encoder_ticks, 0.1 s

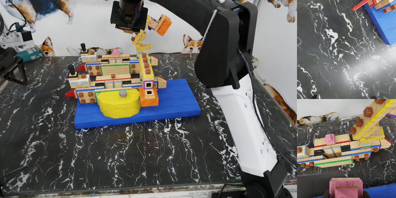R joints 37 127 140 -61 21 39, 477 -5 256, 70 10 -70, -6 -98 -20, 31. L joints 8 88 86 -79 12 35, 297 308 190, 18 -19 -97, -47 -88 8, 50. Camera -158 -35 505, 74 -4 -67, -6 -100 0
2472,3494,3642,1349,2289,2497,31,2142,3053,3030,1147,2183,2446,50

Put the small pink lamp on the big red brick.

2503,3517,3623,1332,2298,2497,0,2141,3049,3032,1151,2178,2442,52
